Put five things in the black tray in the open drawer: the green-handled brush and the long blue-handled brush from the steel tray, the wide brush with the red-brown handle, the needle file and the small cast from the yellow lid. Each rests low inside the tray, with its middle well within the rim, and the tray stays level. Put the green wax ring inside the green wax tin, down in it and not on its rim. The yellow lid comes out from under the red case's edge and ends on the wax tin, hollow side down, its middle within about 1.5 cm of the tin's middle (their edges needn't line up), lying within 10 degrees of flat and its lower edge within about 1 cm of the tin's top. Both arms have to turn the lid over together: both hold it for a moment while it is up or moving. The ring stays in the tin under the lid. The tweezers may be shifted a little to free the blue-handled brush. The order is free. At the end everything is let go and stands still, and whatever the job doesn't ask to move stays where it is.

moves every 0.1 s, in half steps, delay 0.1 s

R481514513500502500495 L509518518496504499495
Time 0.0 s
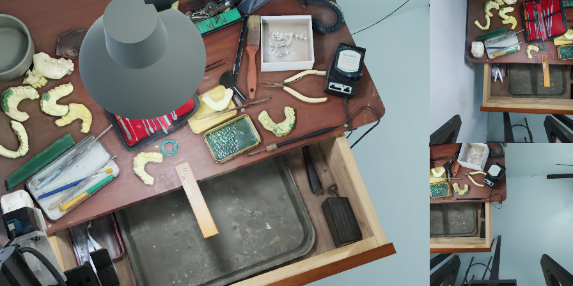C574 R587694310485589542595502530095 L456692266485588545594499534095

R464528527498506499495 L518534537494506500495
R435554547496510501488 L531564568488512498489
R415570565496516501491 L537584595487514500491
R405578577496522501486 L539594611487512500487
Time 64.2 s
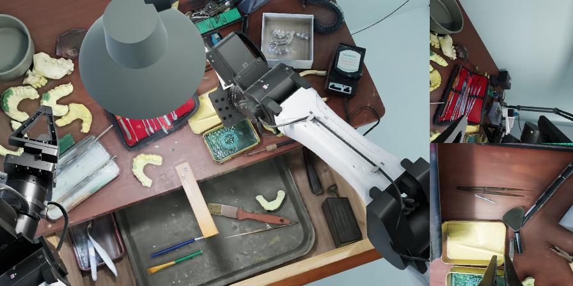C574 R511755345480593531587503549010 L442709320512527596527406523081

R500496508506504500500 L497494503506504506500
R499498504 L500492500505502504500
L500496500
hold
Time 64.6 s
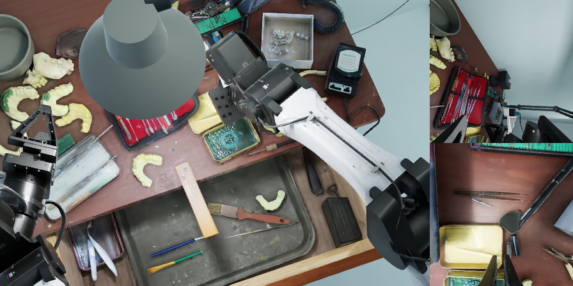C574 R511755347480592533588502548010 L442708320513525596529406521081

hold
hold
R501502496
R499498496
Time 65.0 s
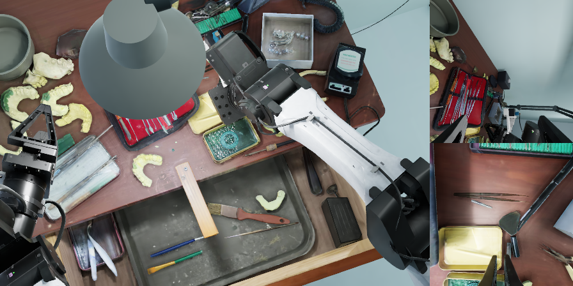C574 R511756347481592533588501547010 L442708320513524596529406520081

R499496497
R497496497
R499496497
R499496497
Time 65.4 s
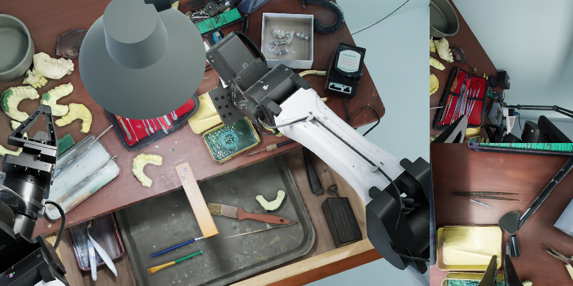C574 R511756347481592533588501547010 L442708320513524596529406520081

R499496497
R500510492496502499500
R502524486490504499500
R502536486488504498500
R503546484487502496500
R503544484487500496500
R505544485487500496500
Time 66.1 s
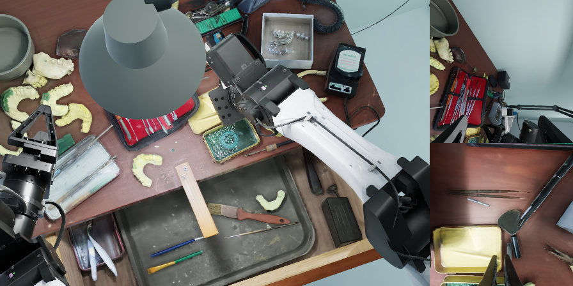C574 R511760346482593531589502545010 L442708320513524596529406520081

R503538484489498496500
R502532486490498497500
R502532486490498497500
R504534487490498497500
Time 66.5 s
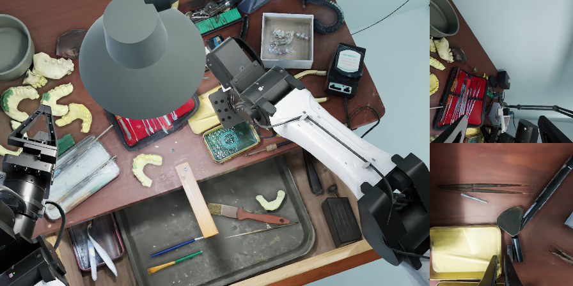C574 R511761346483594530589502545010 L442708320513524596529406520081

R505536485489498496500
R505536485489498496500
R505534485489498496500
R505530485490498497500
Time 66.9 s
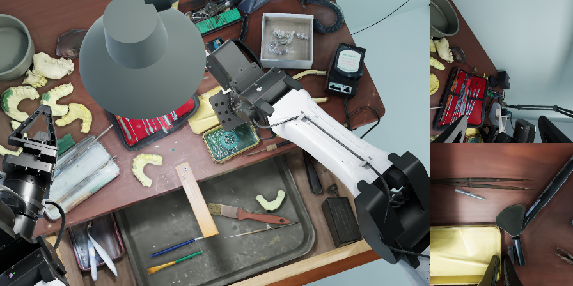C574 R512764345484595528589501545010 L442708320513524596529406520081

R505530485490498497500
R505530485490498497500
R505530485490498497500
R505530485490498497500
R505530485490498497500
R504528487491498495500
R506528487491500495500
R506528487491500495500
R506528487491500495495
R506528487491500495495
R508528488491500495495
R509528486491500495500
